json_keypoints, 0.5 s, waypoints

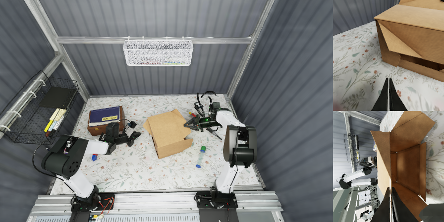R 354 -171 157, 11 91 -40, 13 -41 -90, 3. L 356 109 65, 51 -72 -47, -80 -59 3, 0. Camera -128 -49 877, 64 -1 -77, -2 -100 0
{"right": {"points": [340.9, -280.5, 204.9, 352.4, -166.5, 167.6, 355.4, -175.9, 146.8]}, "left": {"points": [295.3, 195.4, 122.0, 348.4, 103.1, 65.8, 364.5, 115.0, 65.1]}}

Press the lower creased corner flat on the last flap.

{"right": {"points": [340.9, -280.8, 203.6, 352.6, -168.6, 161.4, 355.3, -177.4, 143.6]}, "left": {"points": [296.5, 204.3, 204.1, 346.2, 108.0, 151.6, 363.0, 118.7, 151.7]}}
